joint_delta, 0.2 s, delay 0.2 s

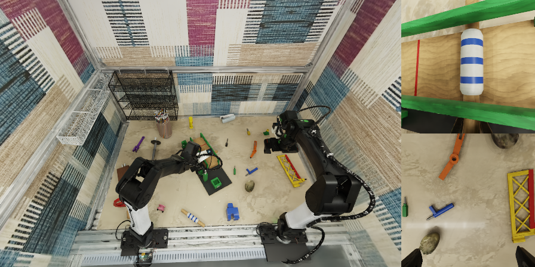R joints -2 91 86 -73 -1 -2, 327 -315 189, 20 0 -98, -1 -100 0, 94. L joints -34 105 56 -3 0 37, 373 62 45, 51 -34 -79, -84 -41 -36, 15. Camera -111 61 889, 62 -2 -78, -3 -100 0

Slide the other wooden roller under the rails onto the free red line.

L500501502495502499510
